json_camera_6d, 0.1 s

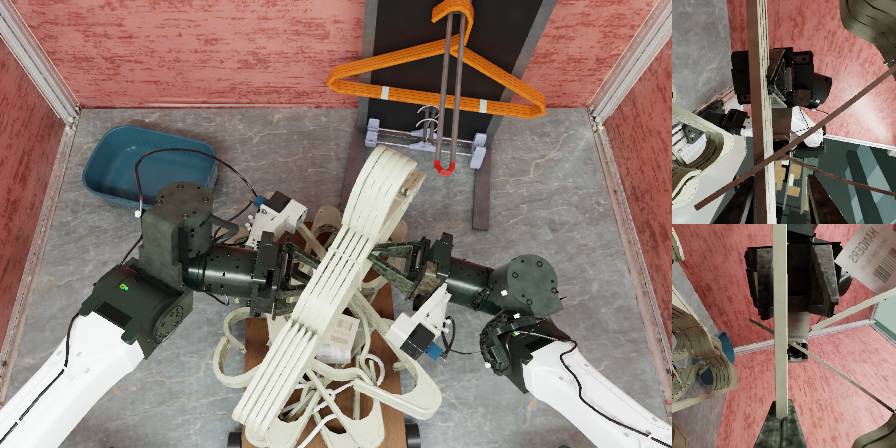R 44 39 661, -96 -29 0, 17 -57 -81, 4. L -7 74 612, 98 17 10, 18 -53 -83, 38. Camera 913, 1 -45 -89
{"right": {"position": [0.044, 0.039, 0.661], "rotation": [-0.232, 0.772, -0.592, 0.173, -0.566, -0.806], "gripper": 0.004}, "left": {"position": [-0.007, 0.074, 0.612], "rotation": [0.083, -0.830, 0.551, 0.178, -0.532, -0.828], "gripper": 0.038}}

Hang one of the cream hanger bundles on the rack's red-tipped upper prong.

{"right": {"position": [0.045, 0.036, 0.662], "rotation": [-0.246, 0.770, -0.589, 0.182, -0.561, -0.808], "gripper": 0.000}, "left": {"position": [-0.006, 0.074, 0.618], "rotation": [0.078, -0.819, 0.569, 0.194, -0.547, -0.814], "gripper": 0.040}}
